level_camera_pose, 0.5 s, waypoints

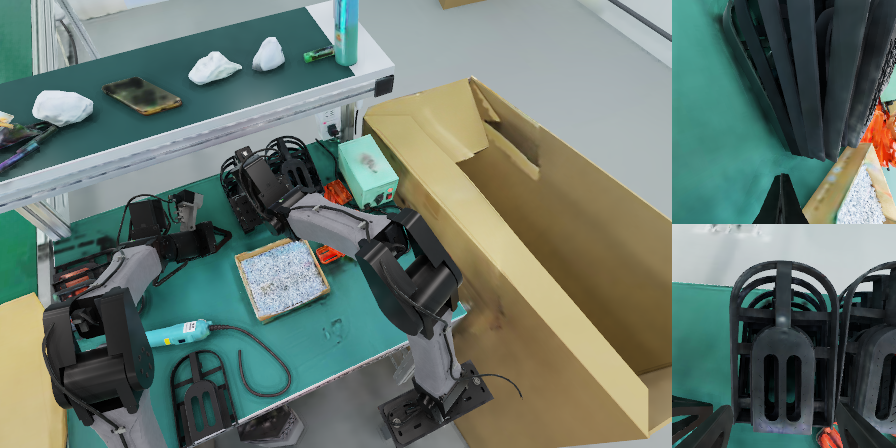R -174 699 495, -36 68 64, 87 -1 50, 75. L -257 780 446, 57 61 55, 77 -63 -10, 0. Camera 818, -1 85 52, 100 1 0
R457675374464568564587499550075 L436695362557561555577437490000

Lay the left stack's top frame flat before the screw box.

R456675374463568563587500550074 L434694363555562556578439491000
